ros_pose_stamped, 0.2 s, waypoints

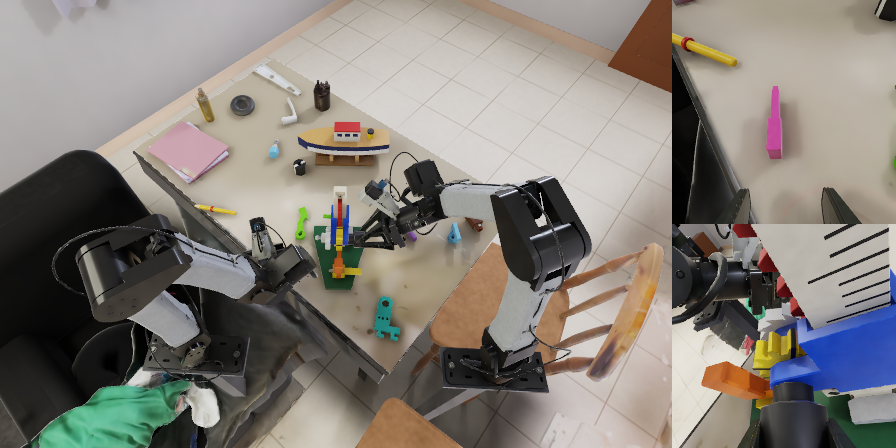R 252 -31 89, -23 88 -42, 90 2 -45, 36. L 245 198 30, 79 27 -55, 32 -95 -2, 43. Camera -189 0 857, 53 3 -85, 5 -100 -1
right_pose: {position: {x: 0.2520, y: -0.0312, z: 0.0893}, orientation: {x: -0.668, y: -0.515, z: -0.209, w: 0.494}}
right_gripper: {position: 0.0359}
left_pose: {position: {x: 0.2445, y: 0.1984, z: 0.0301}, orientation: {x: -0.868, y: -0.137, z: -0.469, w: 0.084}}
left_gripper: {position: 0.0428}

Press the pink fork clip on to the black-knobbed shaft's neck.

right_pose: {position: {x: 0.2522, y: -0.0312, z: 0.0894}, orientation: {x: -0.668, y: -0.516, z: -0.209, w: 0.494}}
right_gripper: {position: 0.0000}
left_pose: {position: {x: 0.2441, y: 0.2047, z: 0.0365}, orientation: {x: -0.853, y: -0.152, z: -0.491, w: 0.088}}
left_gripper: {position: 0.0437}
